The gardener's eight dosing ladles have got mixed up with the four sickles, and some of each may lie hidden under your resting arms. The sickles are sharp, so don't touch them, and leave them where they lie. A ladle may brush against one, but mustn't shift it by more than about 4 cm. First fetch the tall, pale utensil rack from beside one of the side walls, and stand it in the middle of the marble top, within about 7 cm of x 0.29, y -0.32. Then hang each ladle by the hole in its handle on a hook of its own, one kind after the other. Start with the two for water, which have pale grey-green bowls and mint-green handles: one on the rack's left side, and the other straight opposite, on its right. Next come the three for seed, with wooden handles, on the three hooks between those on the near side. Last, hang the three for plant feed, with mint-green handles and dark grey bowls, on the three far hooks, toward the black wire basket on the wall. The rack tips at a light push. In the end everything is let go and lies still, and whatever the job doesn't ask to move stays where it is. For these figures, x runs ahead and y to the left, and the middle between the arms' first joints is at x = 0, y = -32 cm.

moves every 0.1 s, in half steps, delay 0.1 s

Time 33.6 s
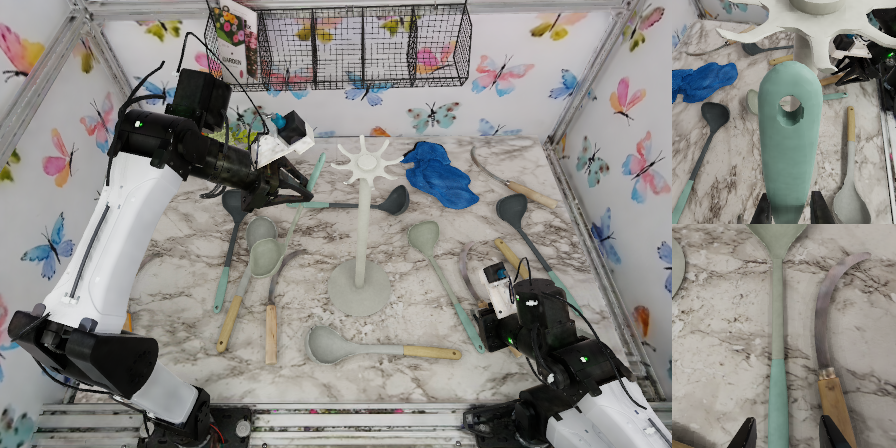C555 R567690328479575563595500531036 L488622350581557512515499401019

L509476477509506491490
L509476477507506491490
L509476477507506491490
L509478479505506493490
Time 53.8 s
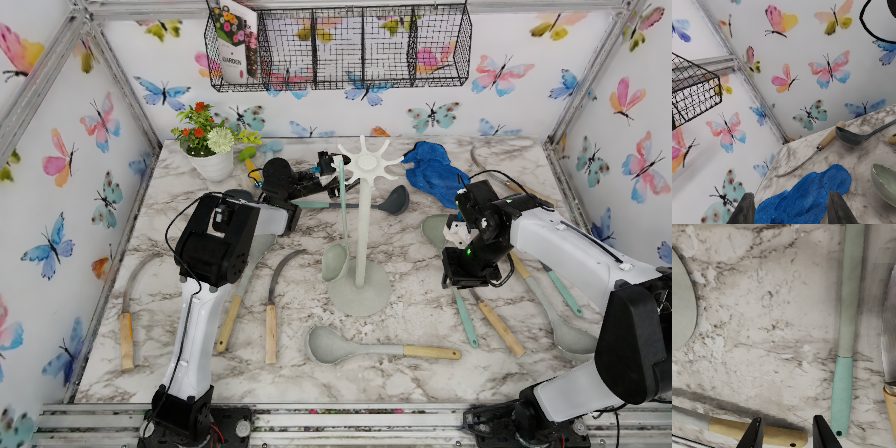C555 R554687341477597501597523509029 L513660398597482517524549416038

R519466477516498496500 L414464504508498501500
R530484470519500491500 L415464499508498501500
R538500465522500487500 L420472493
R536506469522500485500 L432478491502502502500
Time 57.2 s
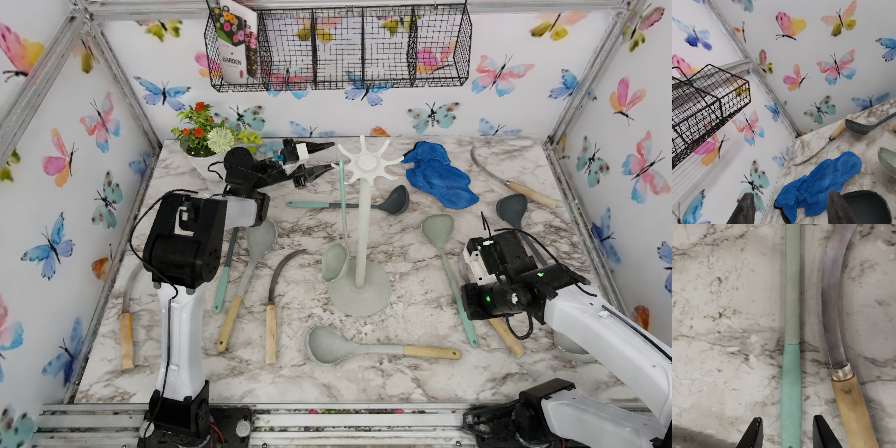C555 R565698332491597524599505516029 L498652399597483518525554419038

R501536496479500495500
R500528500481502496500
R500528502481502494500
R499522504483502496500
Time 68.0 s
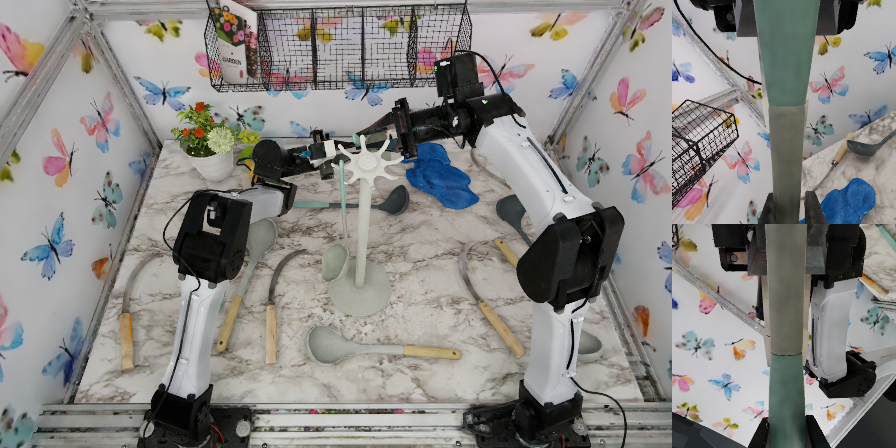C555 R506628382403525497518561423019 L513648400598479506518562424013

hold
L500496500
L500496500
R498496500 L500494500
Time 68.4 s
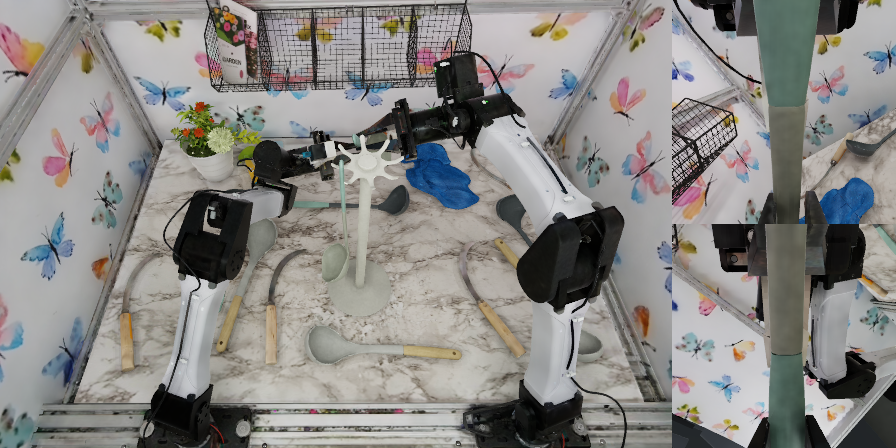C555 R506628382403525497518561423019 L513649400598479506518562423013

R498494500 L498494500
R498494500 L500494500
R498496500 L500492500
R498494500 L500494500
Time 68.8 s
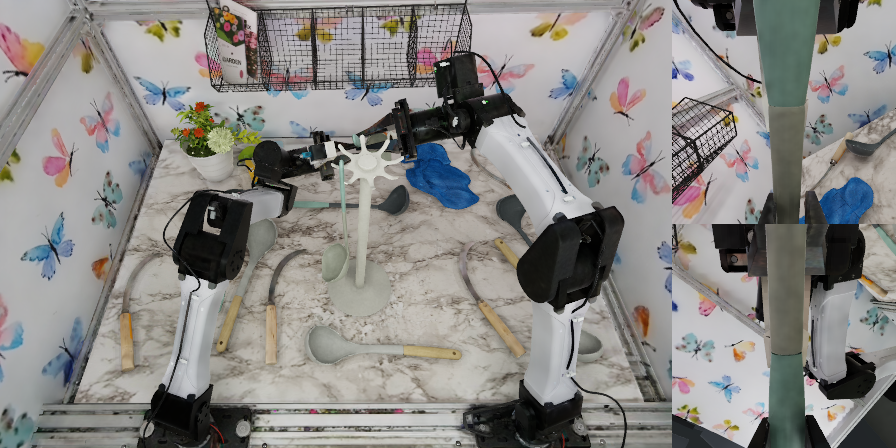C555 R506629382403525497518561423019 L513649400598479506518562423013

R498496500 L498494500
R498496500 L500494500
R498496500 L500494500
R498496500 L500494500
R498496500 L500494500
R498496500 L500494500
R498496500 L500494500
R498496500 L500494500
R498496500 L500494500
L500496500
L500496500
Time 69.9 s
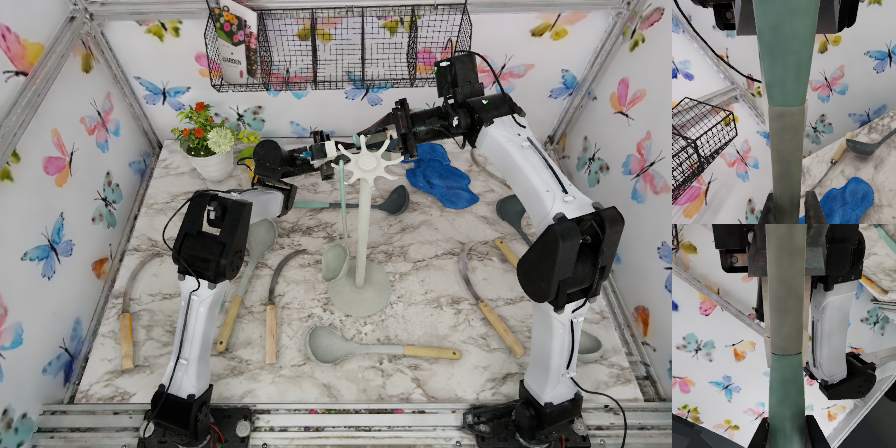C555 R506628382403525497518561423019 L513648400598479506518562423013

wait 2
R500498500500498500519 L492500497494502501490
R500498500500498500519 L483504492488504502490
R500500500500498500516 L474506485478504505490
R500524502494500497500 L465506481471506508490
R515530504491500495500 L459498477465508509490
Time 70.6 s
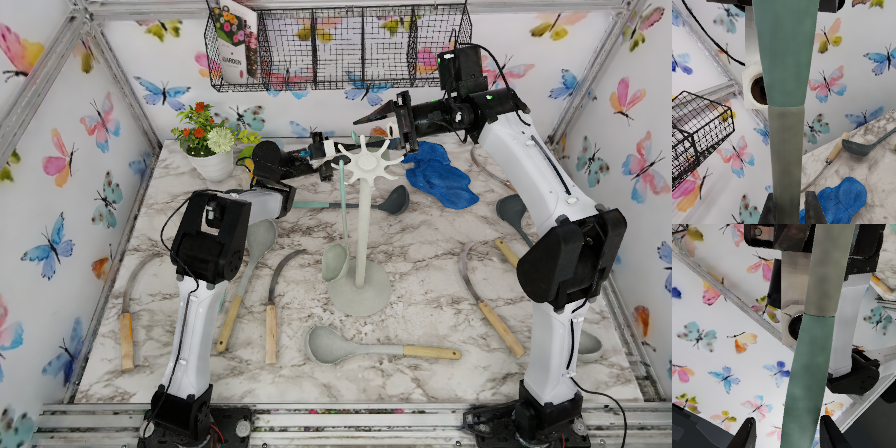C555 R506624382403523497517565426036 L511650399598481508517554417013

R531528508491500495500 L459490479461508507490
R556520511501500494500 L467490480459510508490
R574510512510500497500 L474494483457510508490
R568508511526498497500 L476498487461510507490
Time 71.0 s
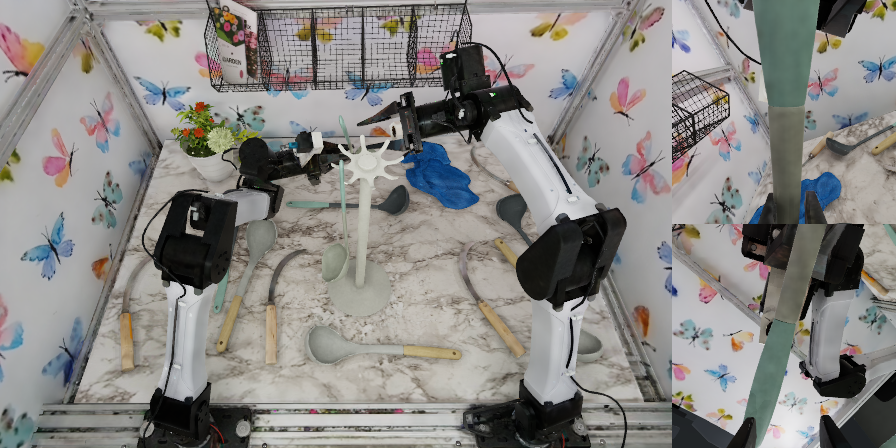C555 R511623383403523497518568429036 L506647397598485509515541410013

R547512506534496497500 L474502489465508507490
R518516502540492497507 L479504491476508505490
R502518500544490498507 L486506490484506504490
R498516500548490498500 L492506489490506503490
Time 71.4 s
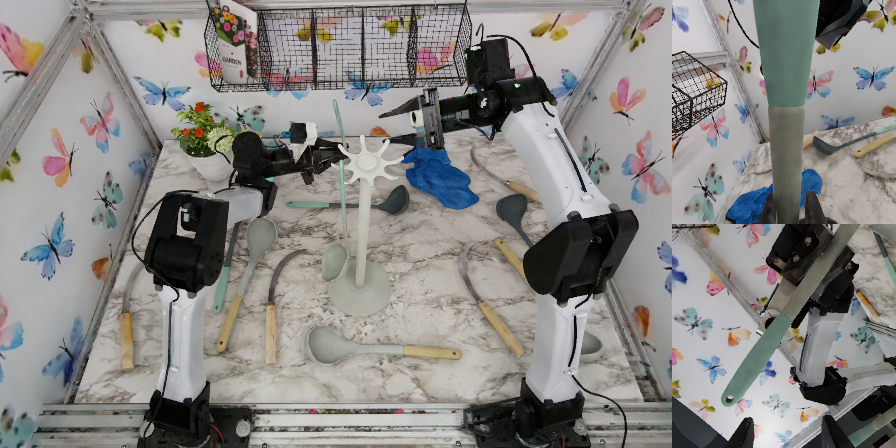C555 R517623385403524500519581445042 L504647397599487510514530405013

R496514501550492499500 L494504487494506503490
R496500499556492498500 L494500487496506503490
R498490498559492500500 L494498487498506502490
R502480498563492500500 L495496491
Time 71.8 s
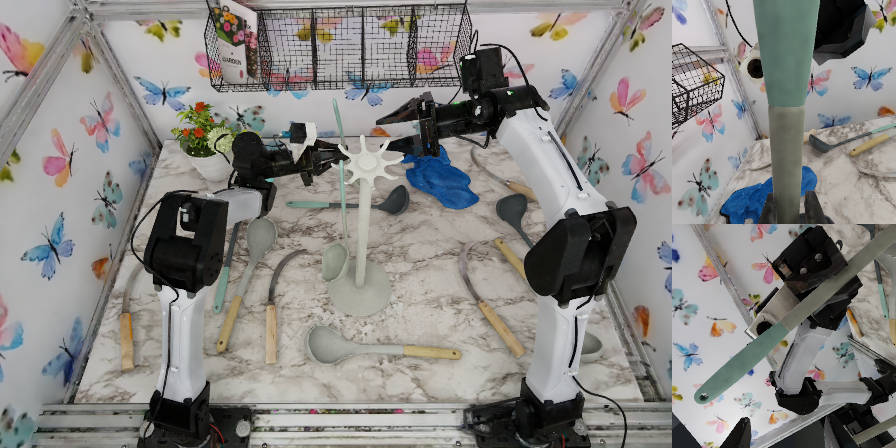C555 R516626386403523501522593469042 L504648396599489509512527404013

R506480497562492498500 L495496495
R508484499562492498500 L497500496
R508486499560492498500
R508486501562492498500
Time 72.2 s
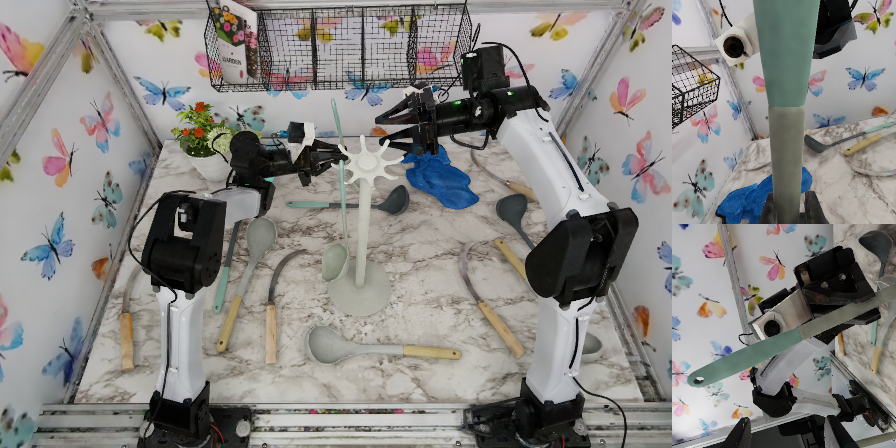C555 R516625386402522501522597494042 L503648396599489508511527404013

R510486501562492498500
R510486501560492498500
R510486501560492498500
R510484501561494500500
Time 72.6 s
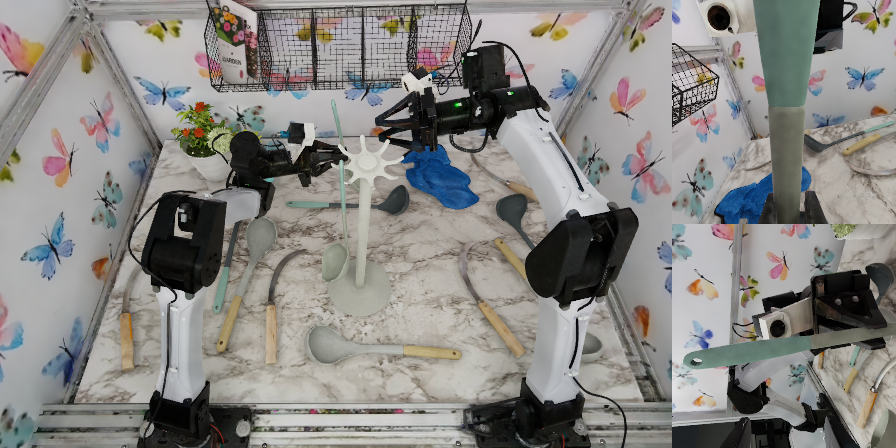C555 R516625387402522502522595522042 L503648396599489508510527404013

R508484501563494500500
R508486501561494500500
R506486501563494500500
R506488501561492500500
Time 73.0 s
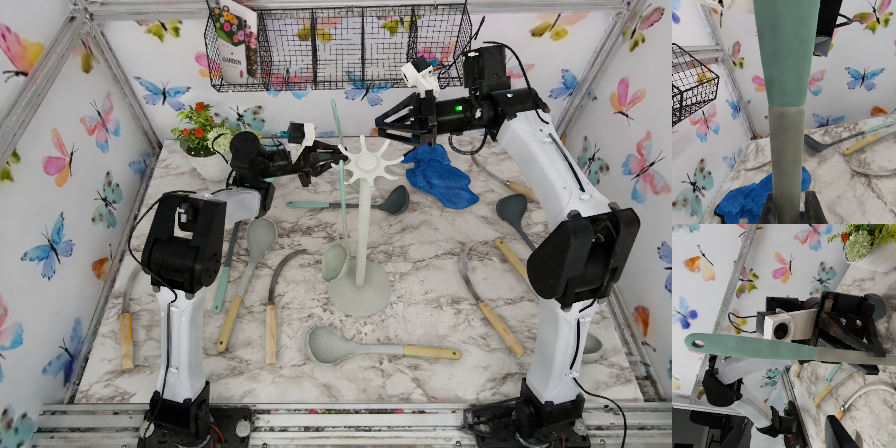C555 R516624388402520503519585549042 L503648396599489508510527404013

R506488501561492500500
R504486499561492500500
R502488500561492500500
R502492500559492500500
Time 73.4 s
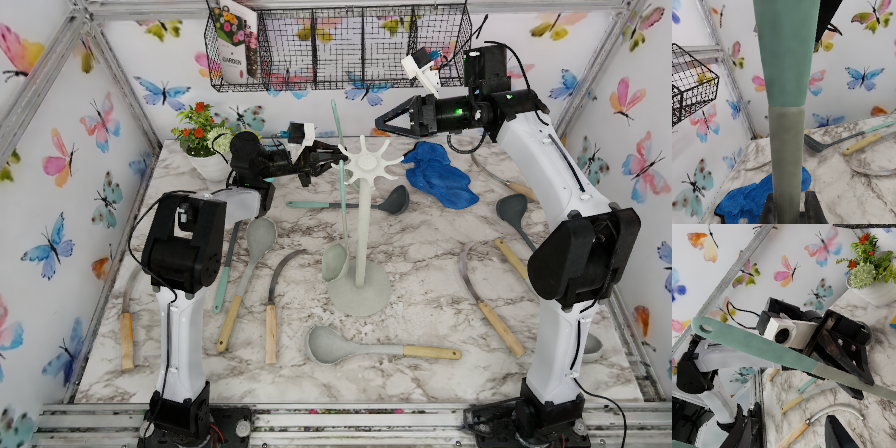C555 R515623389402519504516567572042 L503648396599489508510527404013

R502492498559492500500
R501490496559492500500
R501488496559492500500
R501486494559492500500
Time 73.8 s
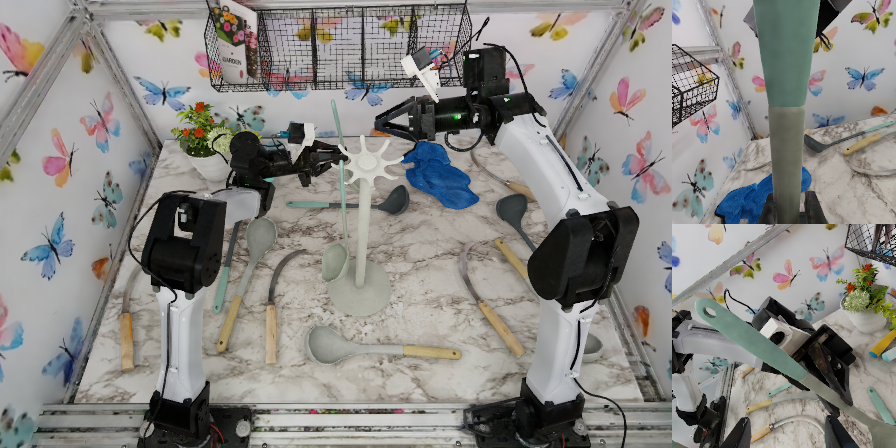C555 R515624390402517505512545589042 L503648396599489508510527404013

R501484494559490500500
R503486492559490500500
R503488492559490500500
R501490494559490500500
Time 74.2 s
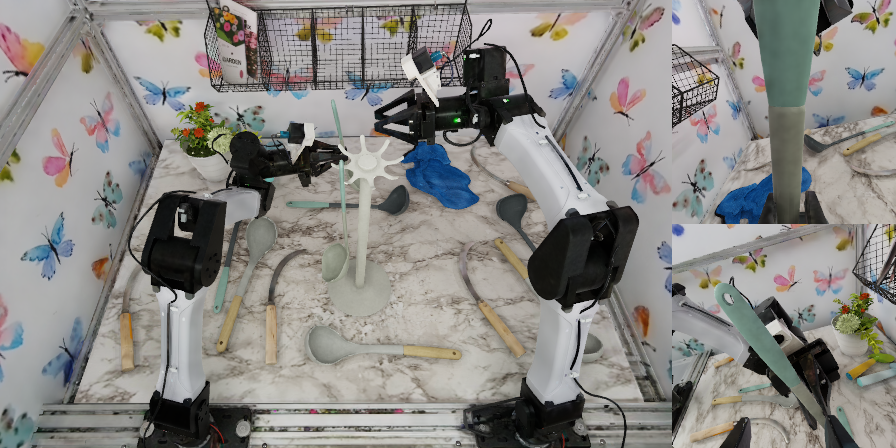C555 R515623390401515504507517598042 L503648396599489508510527404013

R501492496557492500500
R494496497552492499500
R488500498546492500500
R481504496532494500500
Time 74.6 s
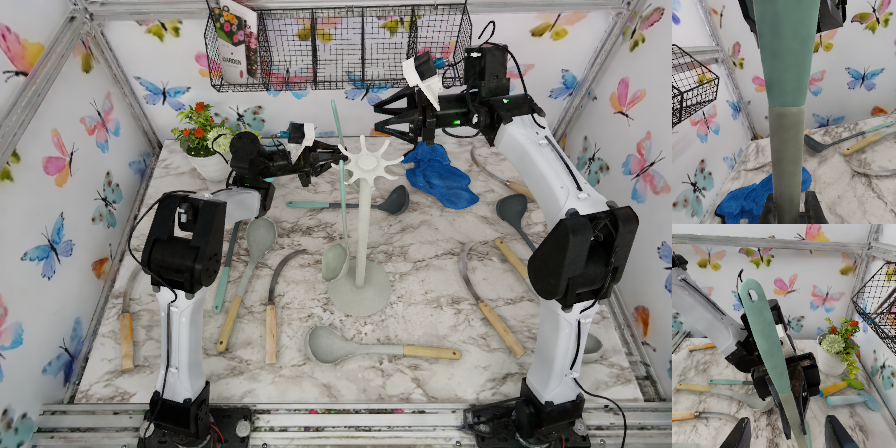C555 R514621390401514504502489599042 L503648396599489508511527404013

R479506497520498499500
R482510500510500499500
R484514502
R484514504502504498500
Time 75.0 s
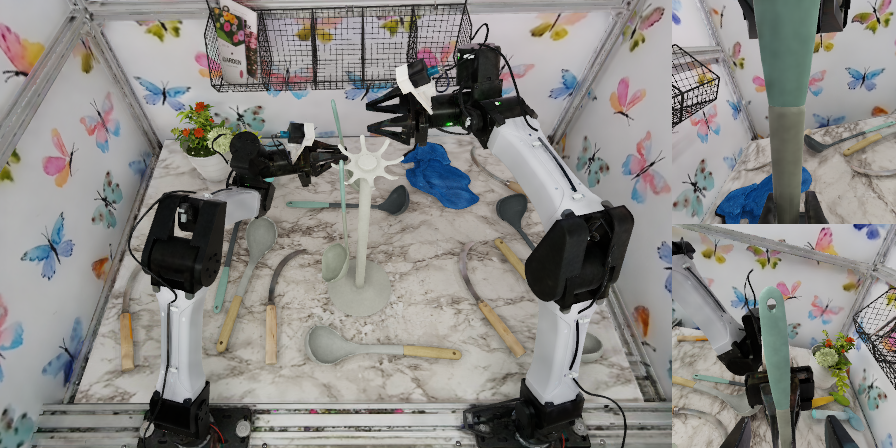C555 R510620389401512502499478597042 L503648396599489508511527404013

R485516506
R491518507497506496500
R497516508495506497500
R501516510493506495500
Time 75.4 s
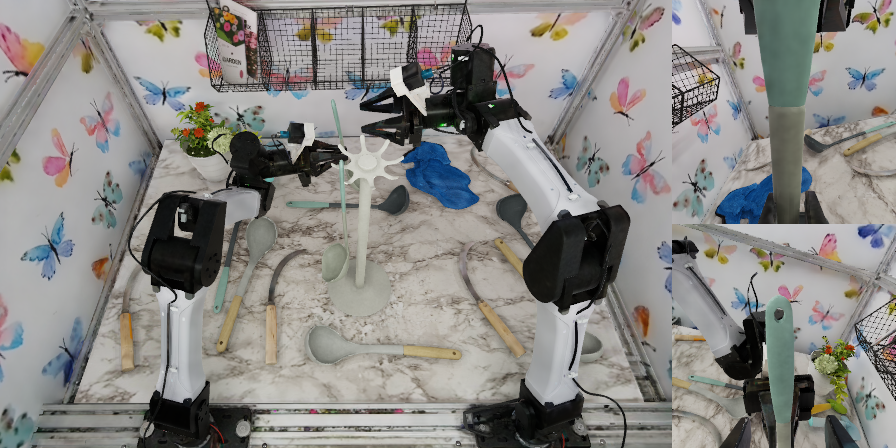C555 R508620389401511501498474597042 L503648396599489508511527404013

R503518510491508495500
R503518510491508495500
R503518510491508495500
R503516508491506495500
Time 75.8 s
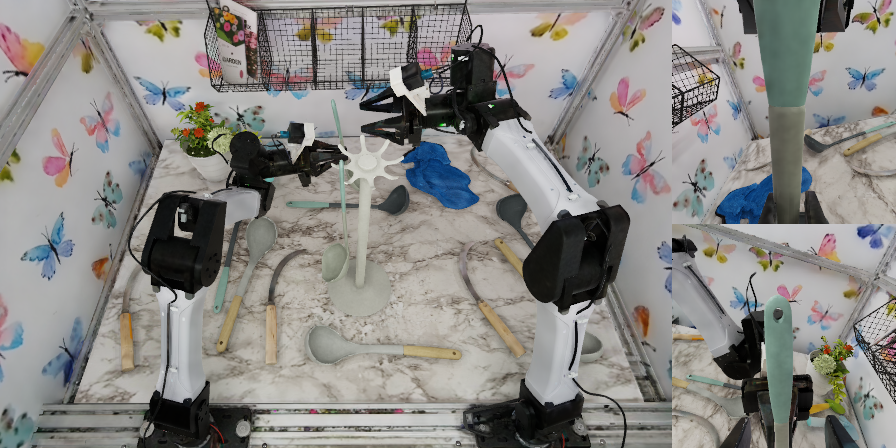C555 R508621389401512502499474597042 L503648396599489508511527404013

R503514506492504497500
R503510504494502497500
R502506502
R502504502
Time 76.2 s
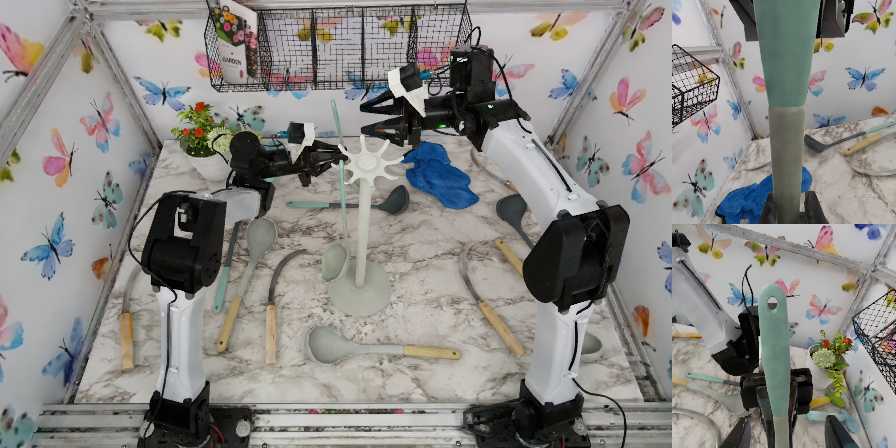C555 R508622390401514503500477597042 L503648396599489508511527404013

hold
hold
hold
R500496502
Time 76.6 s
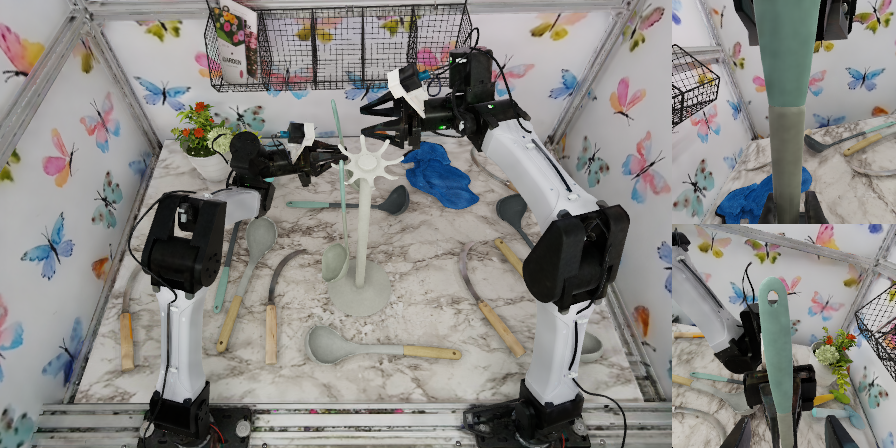C555 R509623390401514503500479598042 L503648396599489508511527404013

hold
hold
hold
hold
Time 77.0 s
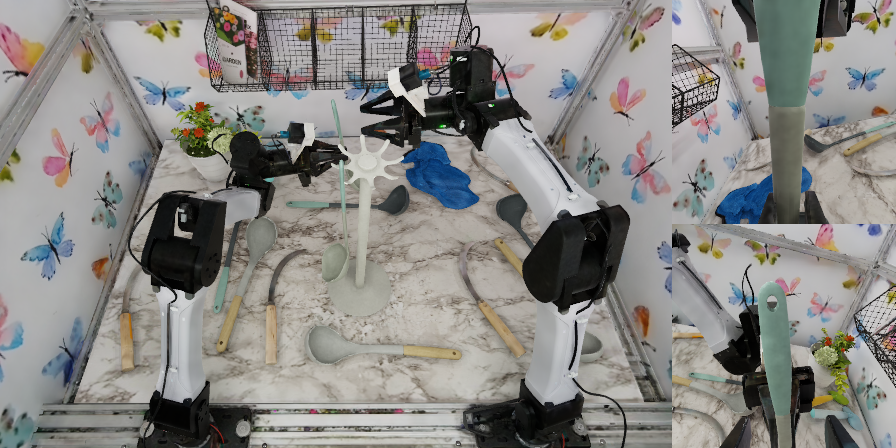C555 R508622390401514503500478598042 L503648396599489508511527404013

hold
hold
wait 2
R486500498500498502500
R473502498502494502500
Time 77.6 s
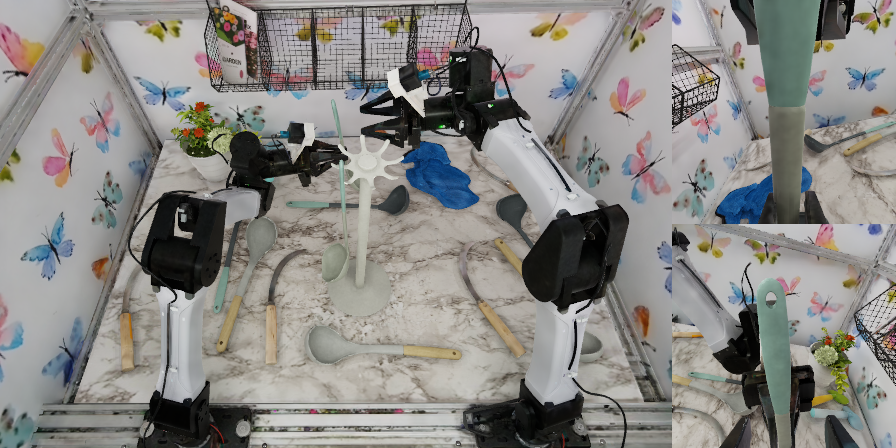C555 R508622390401514503500477597042 L503648396599489508511527404013

R459506497502492502500
R451508495502490502500
R450508491500490502500
R465502493500492500500
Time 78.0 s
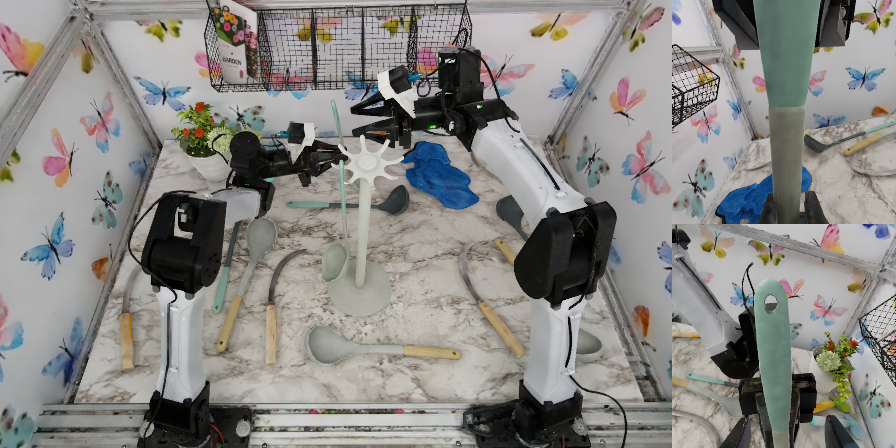C555 R502624390401513499496476597042 L503648396599489508511527404013

R473498496500494502500
R477498495
R477504493500494500500
R475504493498494500500
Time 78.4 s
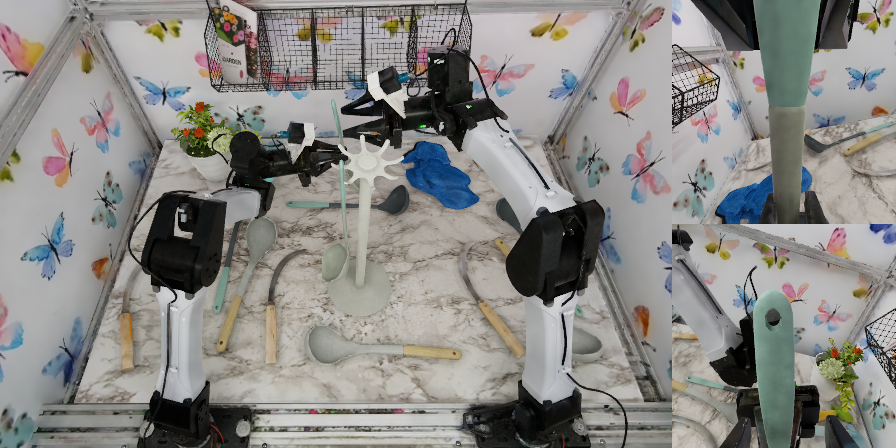C555 R499623390401513497494474596043 L503648396599489508511527404013

R473506494498494500500
R475508491498494500500
R481504491
R485502492498496500494
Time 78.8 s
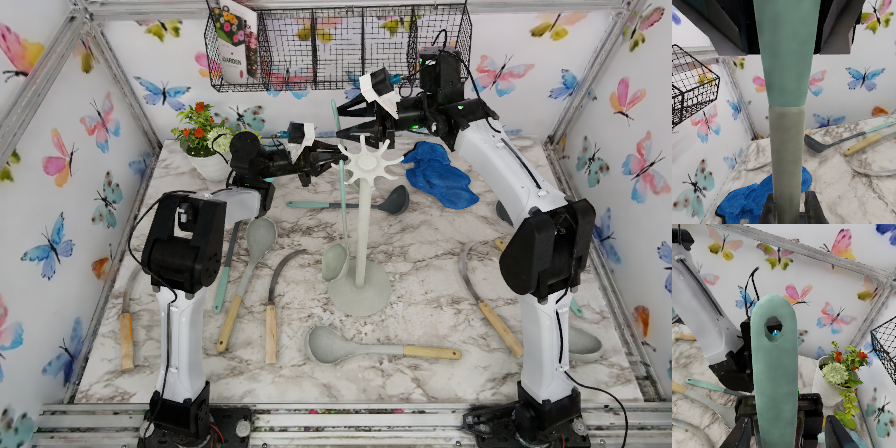C555 R496624390401513495492474596043 L503648396599489508511527404013

R491500493498498500494
R493500495
R493500495
R493500495
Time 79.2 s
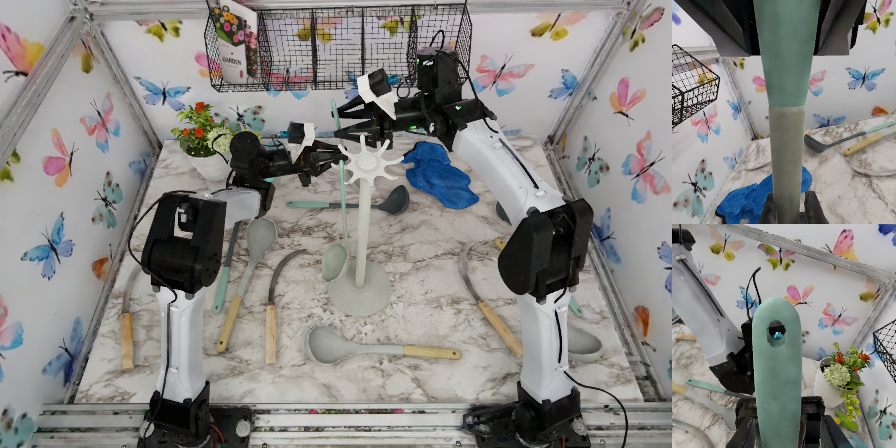C555 R496624389401513495492474596038 L503648396599489508511527404013

R494500497
R495500497498498500493
R498500498500498500493
hold
hold
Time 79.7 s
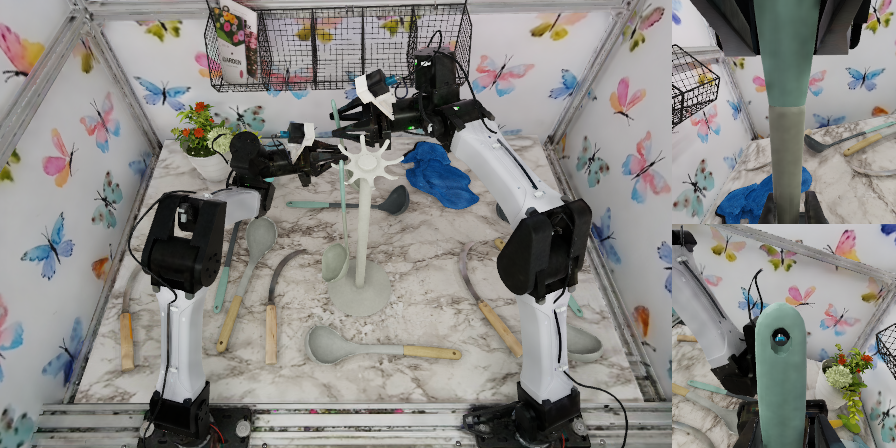C555 R495624389401513494491474596031 L503648396599489508511527404013

hold
hold
R500502500500500500468
R500502500500500500468
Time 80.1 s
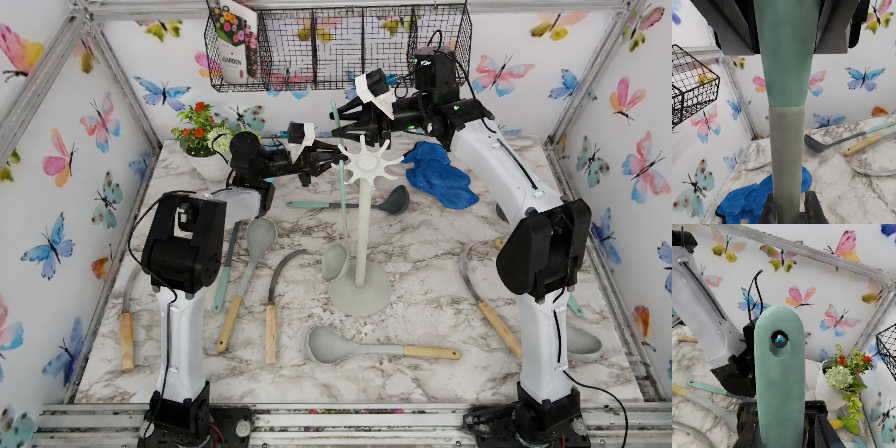C555 R495624389401512494491474596019 L503648396599489509511527404013

R500502502500500500481
R500502502500500500481
R500502502500500500481
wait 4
L500500500500502500518
L500500500500502500518
L500500500500502500516
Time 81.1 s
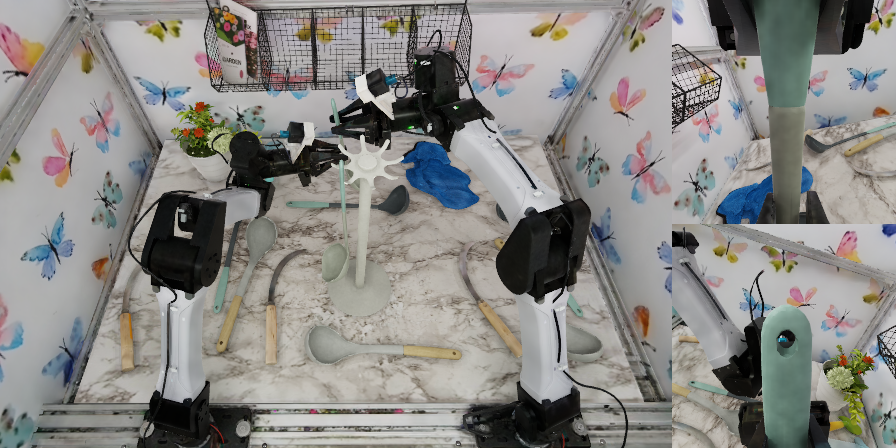C555 R495625389401513493490475596019 L503647396599489508511527404029

R502496498
R503490495
R503490495
R503490495
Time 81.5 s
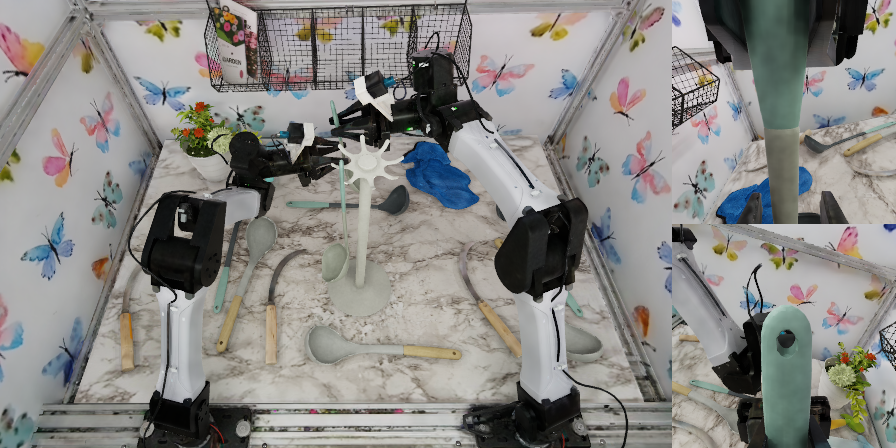C555 R495626389401513493490475596019 L503647396599489508511528405030

R501490496
R501490496 L500504502
R501490496 L478502501
R502492498 L458498500
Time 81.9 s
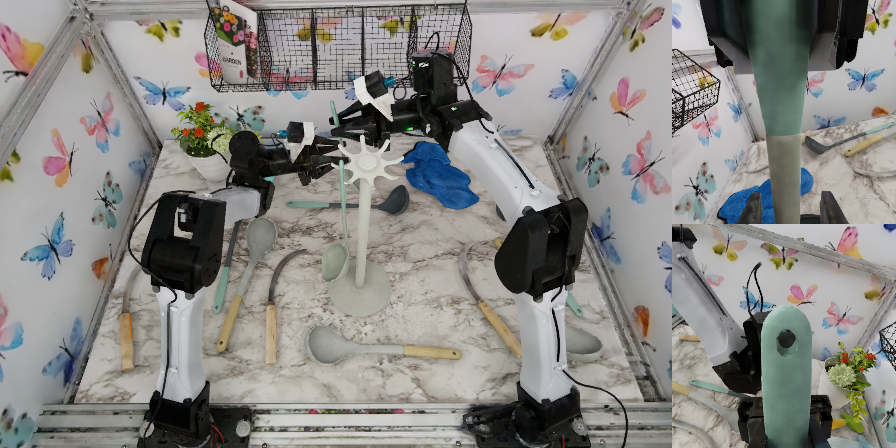C555 R495626389401513493490475596019 L502646395599488507510528405030

R515488490500502498490 L439478494494498501500
R528486482497504496490 L428462490492498503500
R533484477495504495490 L437454482492498503500
R542480470495504495490 L454434472492500503500
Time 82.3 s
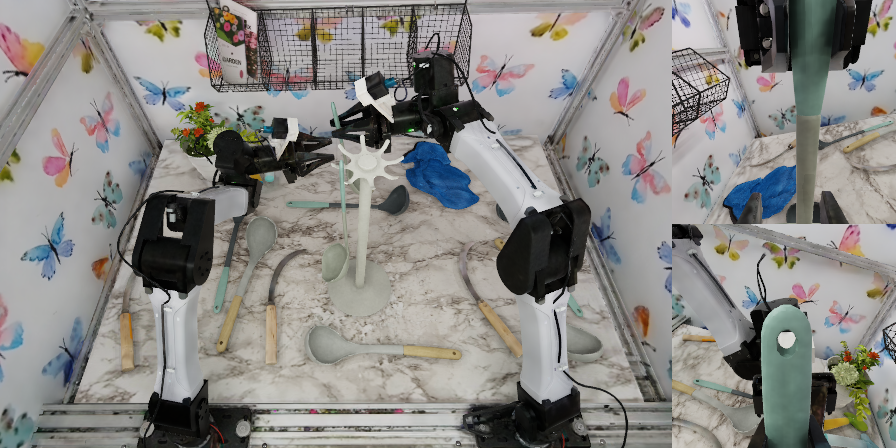C555 R497624387401514493490477597019 L492641395599489509512528405030

R552480469493506493490 L465430466488500504500
R558486464491506491490 L469430466483498506500
R545492472491504493490 L475454477482498504500
R548494465489504491490 L481458476480496505515
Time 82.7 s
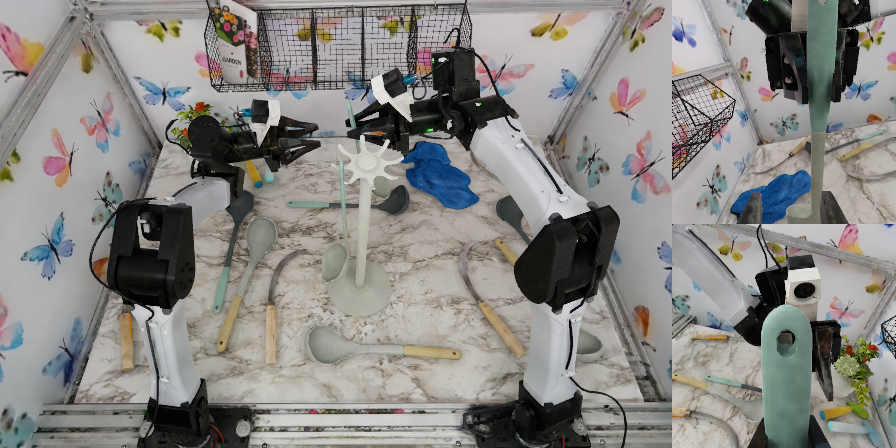C555 R505621382401517496493479598019 L488626390599490509512528405033

R553498459487506492490 L489462475478494505515
R564498451485506490490 L492452469476494505508
R553494461489506491490 L492460473482494502500
R553490459489506493490 L498458470482492502500
